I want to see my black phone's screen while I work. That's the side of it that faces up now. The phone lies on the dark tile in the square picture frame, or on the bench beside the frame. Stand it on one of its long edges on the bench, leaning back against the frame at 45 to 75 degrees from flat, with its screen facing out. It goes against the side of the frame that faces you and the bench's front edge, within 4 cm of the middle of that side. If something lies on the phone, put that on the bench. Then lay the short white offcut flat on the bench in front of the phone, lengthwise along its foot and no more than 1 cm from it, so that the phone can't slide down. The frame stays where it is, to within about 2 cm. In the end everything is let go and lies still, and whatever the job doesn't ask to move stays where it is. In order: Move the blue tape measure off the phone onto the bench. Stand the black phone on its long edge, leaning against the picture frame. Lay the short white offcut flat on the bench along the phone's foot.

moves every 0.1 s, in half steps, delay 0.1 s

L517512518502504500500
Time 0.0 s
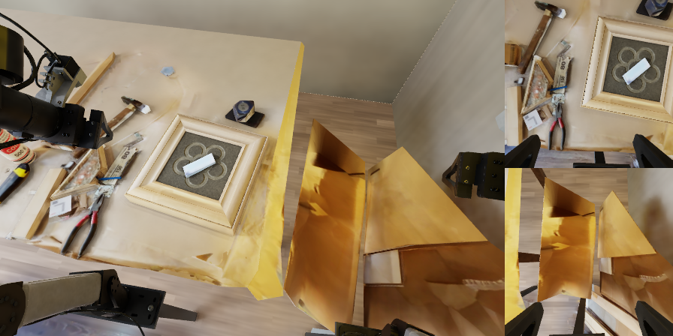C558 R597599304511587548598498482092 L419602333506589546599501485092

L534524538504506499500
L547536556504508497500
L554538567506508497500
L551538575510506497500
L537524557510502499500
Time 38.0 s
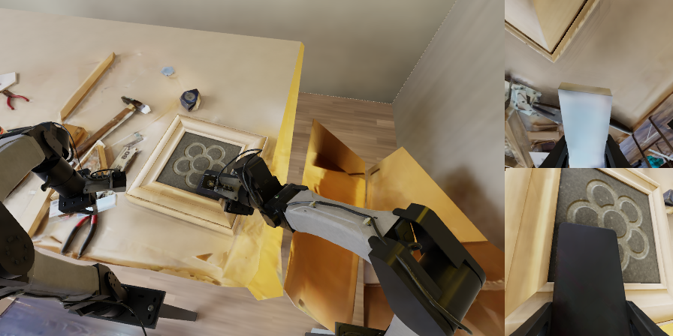C558 R484659331450569552526454585069 L398661318501600493535493406034

R460416477534508513490 L499492506512506502490
R446418459532502513490 L499490506512504502490
R429420442534498513490 L499492506510502503490
R435426445526494514490 L501496506506502501490
R447432455528498512490
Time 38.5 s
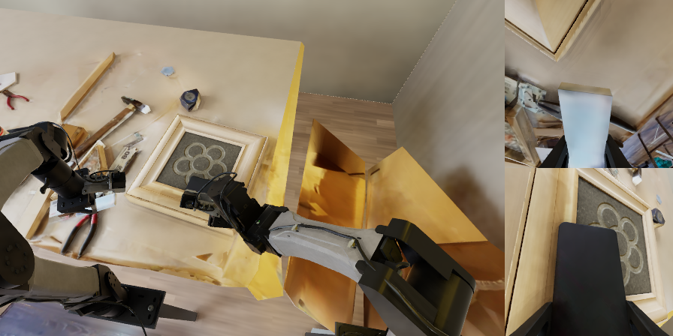C558 R474657322451563561522442578070 L397660318500600497532498405034

R462436477532508510490
R461438483538514509490
R469442494534514509490
R460454492534512509490
R455458498536512511490
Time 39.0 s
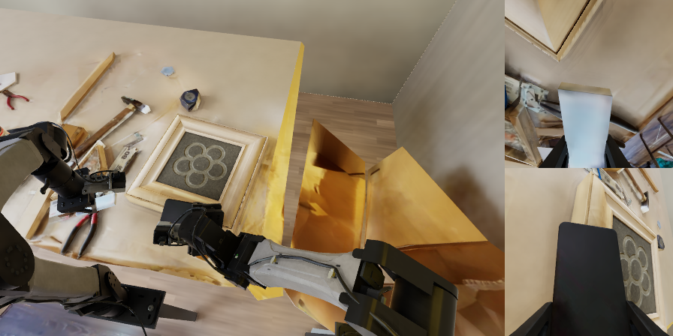C558 R463658308450560562512433574069 L397660318499600498532498405034

R448454502538514513490
R450444503535512517490
R462442518531512520490
R477442536528516524490
R484448541526516525490
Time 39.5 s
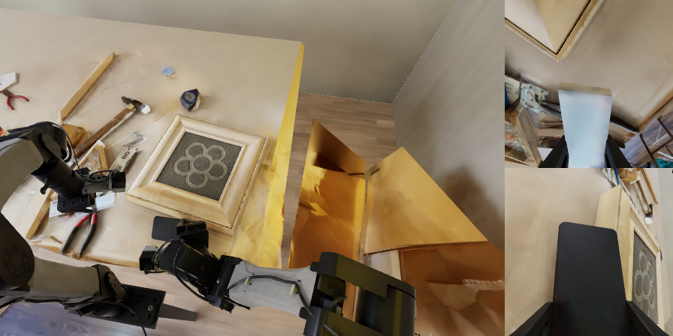C558 R456665302451555567506425566069 L397660319500600498532499405034

R485452539524516523490
R485448533522514523490
R486444530520514523490
R486444528518512524490
R488450526517512522490
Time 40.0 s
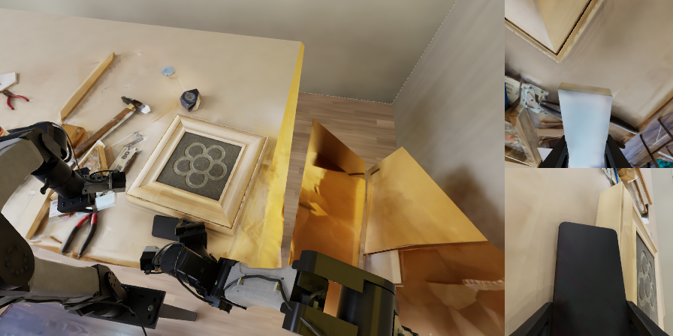C558 R455668304451552570507422563069 L397660319500600498532499405034

R490454526517512520490
R491456523515512518490
R493454523512512516490
R497452523512512514490
R499452520510512515490
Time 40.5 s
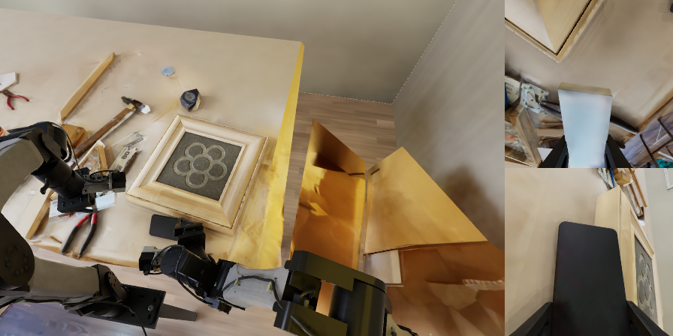C558 R453669304450549571509421560069 L397660319500600498532499405034

R499452520510512515490
R499452520510512515490
R499454520510510515490
R496456517508508515490
R494462513506506513490
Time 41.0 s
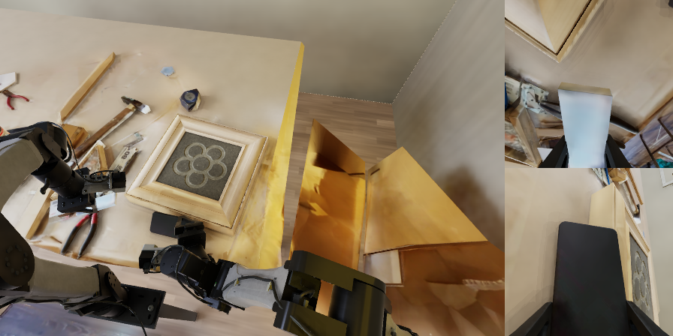C558 R453667306452546575513419558069 L397660319500600498532499405034

R495468509503504510490
R497474505503502508490
R498482502
R498486502
R500488500
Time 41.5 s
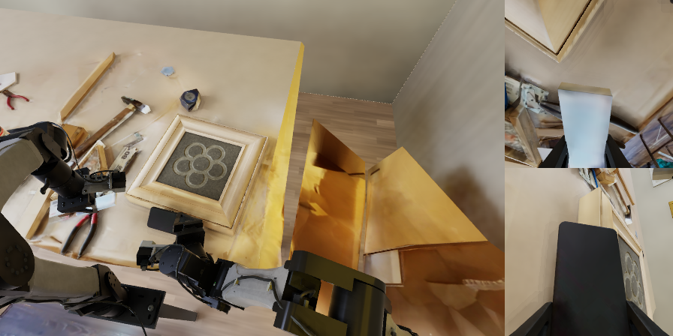C558 R453665307451542576516419556069 L397660319500600498532499405034

R500490500
R500490500
R500490500
R500492500
hold
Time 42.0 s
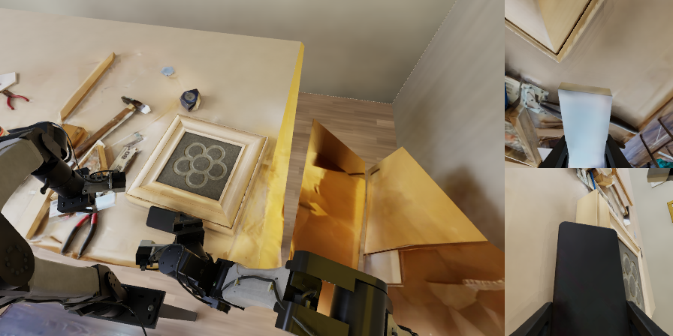C558 R453663307451542577517418555069 L397660319500600498532499405034

hold
R502506500
R502506500
R502506500
R502506498
R502506498
R502506498
R505514505502498498490
R510522511503498495490
R510530513503498495490
R510538513503498495490
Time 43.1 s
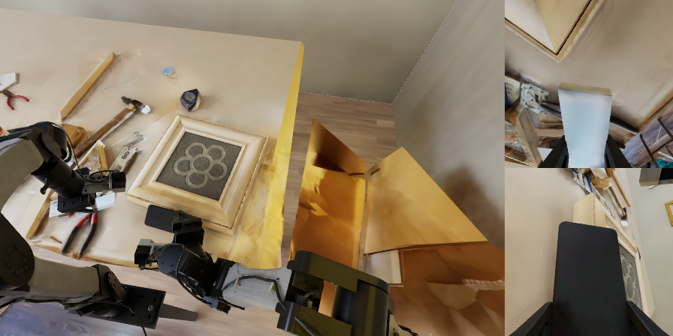C558 R452662307450540577518418555069 L397660319500600498532499405034

R512548514501498494490
R512554510501498492490
R511564504500496488490
R510574501498496486490
R512580498498496484490
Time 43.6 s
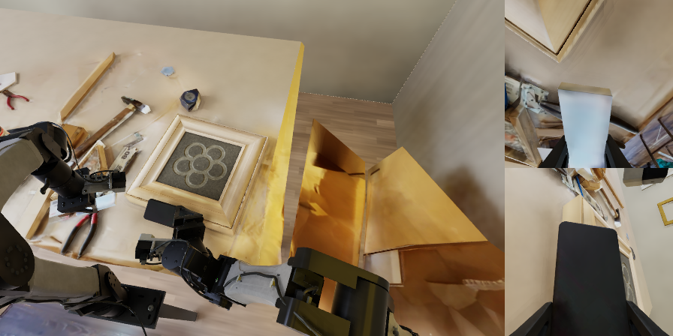C558 R452661310450536578522418552069 L397660319500600498532499405034

R512578498498496486490
R512570498498496486490
R512564498498496486490
R510560499498496486490
R510560499496496486490
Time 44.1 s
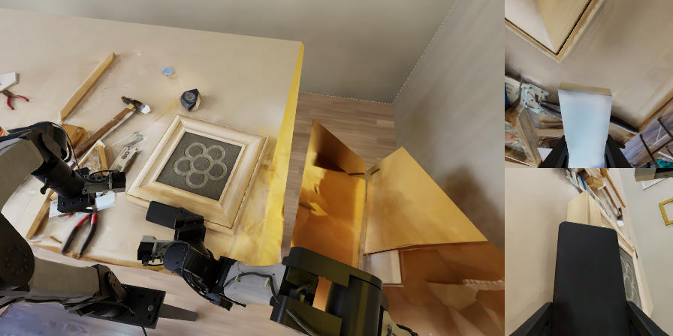C558 R452663310450537578521418552069 L397660319500600498532499405034

R510560499496496486490
R512554498496496488490
R510536499499496492490
R502512500
R500508500
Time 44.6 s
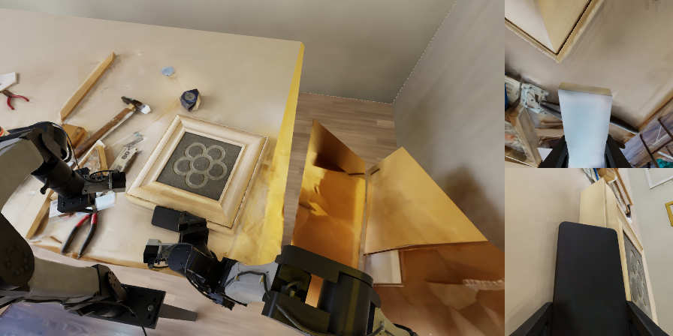C558 R454669310450540577517417553069 L397660319500600498532499405034

R502508500
R502508500
R502508498
R502508498
R502508498
R502508498
R502508498
R502506498
R502508498
R502508498
R502506498
R502506500
R502506498
R502506500
R502506500
R502506500
R504504501497500496514
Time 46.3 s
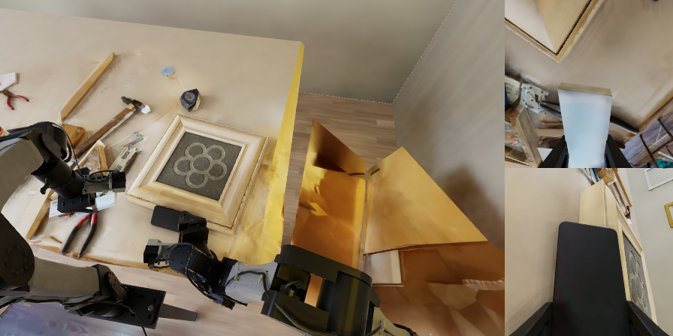C558 R453669310450539577517417553069 L397660319500600498532498405034

R505500503
R505498505497502496509
R506506501495500495500
R503506495495500495500
R502506488495500495500
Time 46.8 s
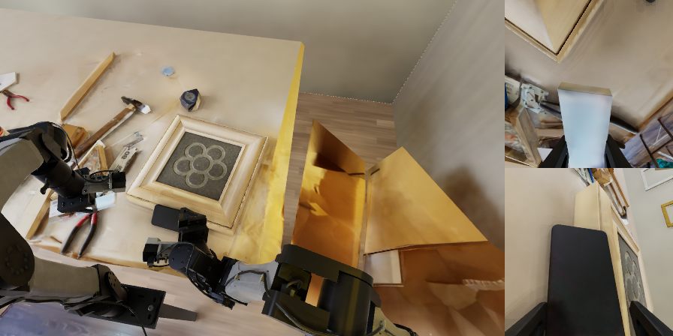C558 R453668311450538578518417552080 L397660319500600498532498405034

R499506478495500495500
R496506470495500495500
R495508466495500495500
R492506457495500495500
R489506451495500495500
R489508449495500495500
R498500442495500495500 L514500488500510500490
R509494434495500495500 L529498476500518500490
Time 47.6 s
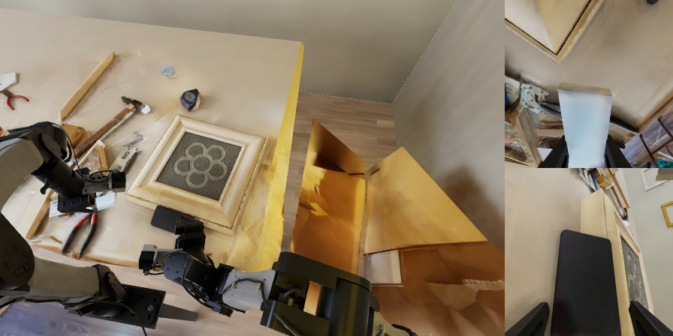C558 R452668306450537578519417552080 L398660318500600498532498405034

R531474433495500493500 L545496463502530500490
R554454438497500492500 L555488460506540501490
R560442453 L551484464506538501490
R563430461 L551486462506540501490
R563418462503506508500 L551490460504540499490
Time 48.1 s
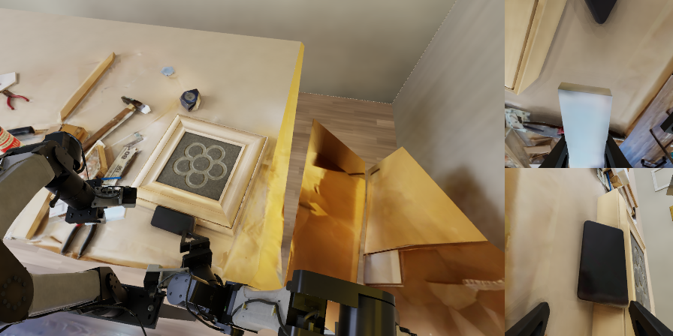C558 R460667294451544575511417555079 L407661311500600497513497401034

R561418461503506510500 L549490461504538499490
R562430455504506512500 L553492460504538499490
R566444452504506512500 L559494459504540499490
R568458452503506510500 L559498459502538500490
R566460454503508510500 L566504464502534500490
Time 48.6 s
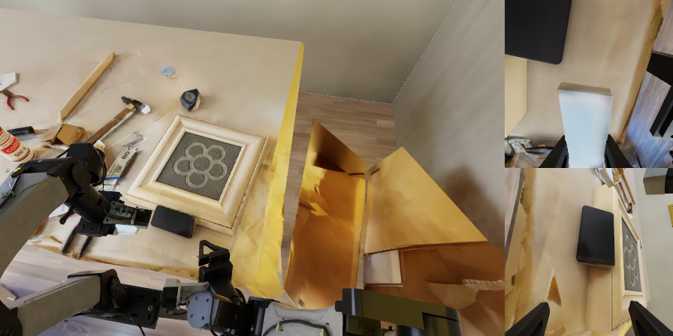C558 R472662286450544575510418556079 L417661303499600497490497401034

R562456457504508512500 L571514472502528500490
R563458459506508513500 L573520475504522499490
R548460471506508511500 L553514486506510499490
R541462478504510512500 L545512504510500499490
R536462483504510512500 L543512516514494496490
